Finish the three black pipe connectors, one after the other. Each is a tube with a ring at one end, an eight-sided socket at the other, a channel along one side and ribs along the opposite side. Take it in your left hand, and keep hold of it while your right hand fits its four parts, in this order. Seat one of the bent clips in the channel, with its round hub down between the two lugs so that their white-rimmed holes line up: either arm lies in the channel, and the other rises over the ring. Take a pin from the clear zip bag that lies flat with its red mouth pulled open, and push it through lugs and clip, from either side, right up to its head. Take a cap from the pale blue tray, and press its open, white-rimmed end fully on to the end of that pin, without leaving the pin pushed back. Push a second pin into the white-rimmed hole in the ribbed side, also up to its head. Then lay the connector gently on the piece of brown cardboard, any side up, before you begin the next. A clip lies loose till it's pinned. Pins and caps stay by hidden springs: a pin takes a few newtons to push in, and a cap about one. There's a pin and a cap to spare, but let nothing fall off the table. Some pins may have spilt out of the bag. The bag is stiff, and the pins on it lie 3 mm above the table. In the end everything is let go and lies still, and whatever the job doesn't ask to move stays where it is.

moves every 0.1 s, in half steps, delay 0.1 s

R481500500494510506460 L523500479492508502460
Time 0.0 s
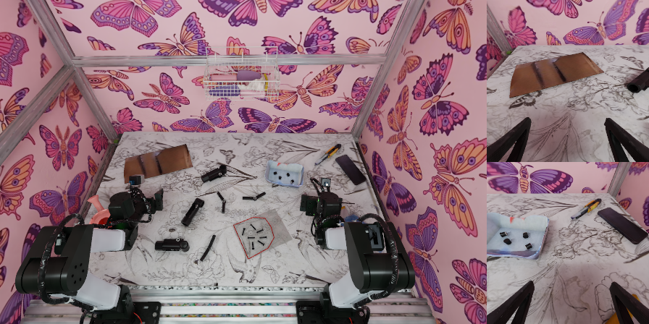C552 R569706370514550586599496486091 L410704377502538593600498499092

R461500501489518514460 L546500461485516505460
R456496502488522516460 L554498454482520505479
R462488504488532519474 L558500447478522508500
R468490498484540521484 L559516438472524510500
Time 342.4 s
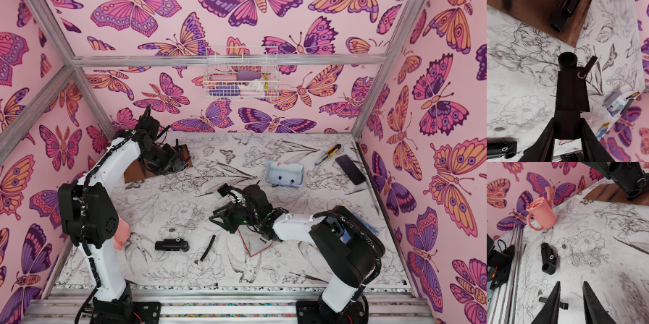C552 R473694344411543516533536587026 L440688389534591526569458559030

R493494460525434495500 L429508559554516535490
R498498458523434493500 L431506563556516536490
R501500458523434493500 L431506563556516536490
R502500456522434492500 L429504566556514536490
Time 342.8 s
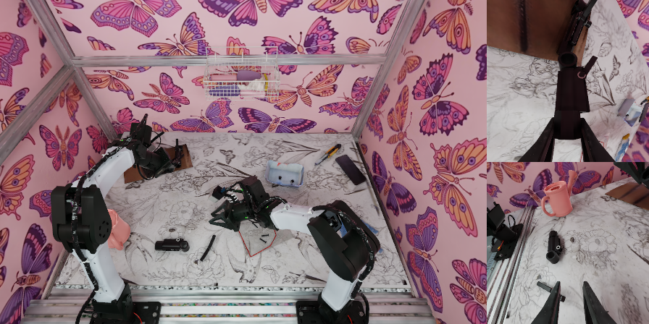C552 R472694343412548498511523597026 L431694392526589538578458545030

R505500456520434494500 L427504565558514535490
R508502455519434493500 L427504565558514535490
R511504453516436494500 L426502564558514535490
R512504451514436493500 L427498570560514536490
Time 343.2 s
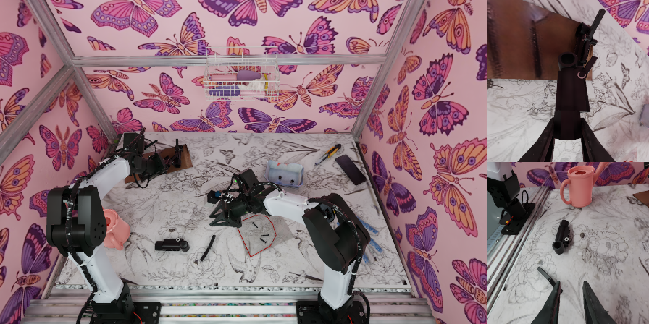C552 R472695342418555482485510598026 L421701396520584551586460531030

R514502449513436494500 L428498568560514536490
R515500450512438493500 L428500568560514536490
R516500449512438493500 L427508565560514536490
R518500450510440492500 L428516563558516535490
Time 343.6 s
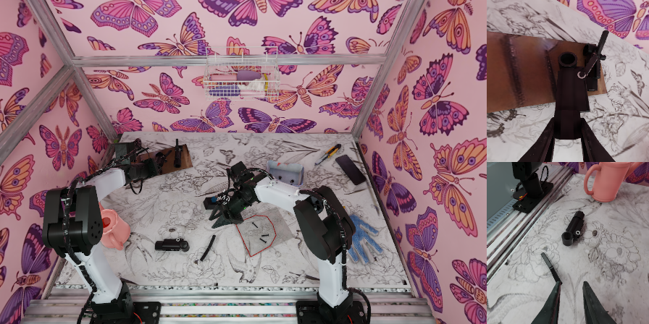C552 R473697341429562468459500591026 L411706402514574566593467517030

R517502447511440490500 L447526554545514529490
R519504448512440489500 L462526544534510524490
R521502449512440489500 L481516538525508516490
R521502452511442486500 L488512530520504513490
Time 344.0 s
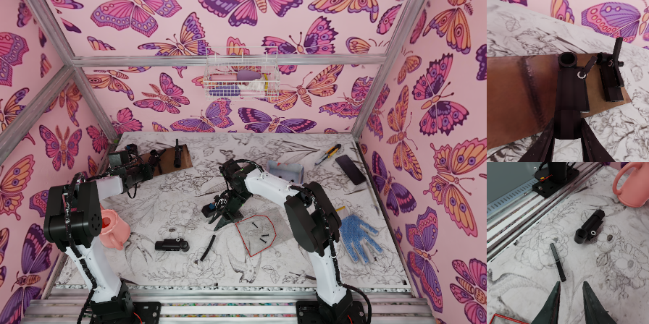C552 R473697339442570458436493577026 L403712407511565575596475507030

R518508454510444485500 L490518522513502509490
R514516459510446485500 L491526518507500507490
R510518466503460488500 L491526513506500506490
R508516472497474491500 L490520515507498504490
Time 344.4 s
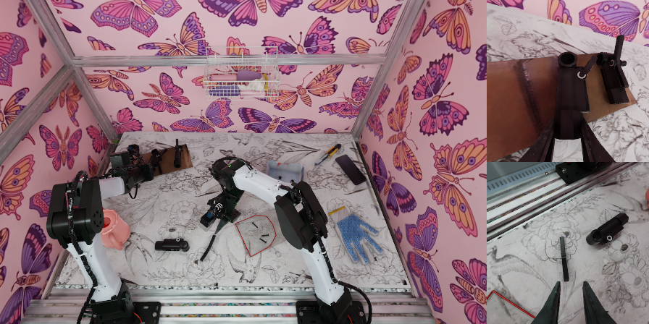C552 R472700337457578454419489557026 L403714408512564576597477505030

R505510477492486495500 L490512515508498505490
R500506481491492496500 L489510517508498505490
R495504482489494498500 L489510517508498505490
R494504484489494498500 L489512517508498505490
